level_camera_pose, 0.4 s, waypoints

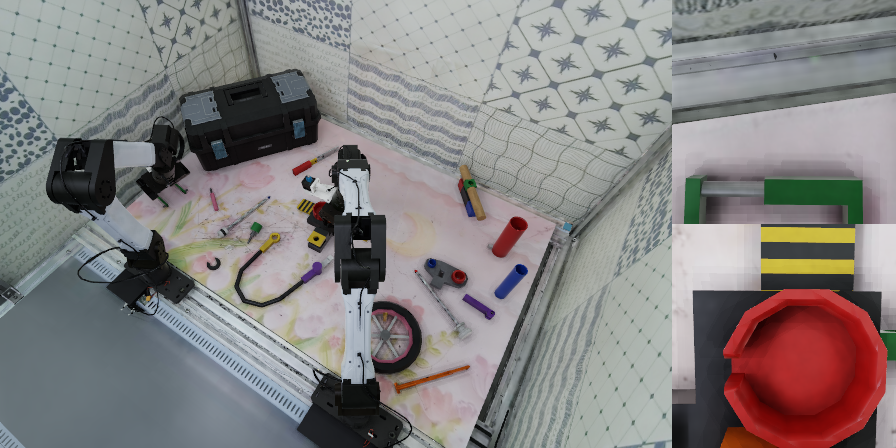R -10 914 624, -27 95 17, 50 -1 87, 57. L -519 928 750, -38 86 34, 66 -1 75, 87. Camera 964, 0 84 55, 100 0 0
R497729406473595517550499587057 L370732438462586534566499575087

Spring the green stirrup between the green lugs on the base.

R497729406473595517549499587058 L369737438463587533567500575088
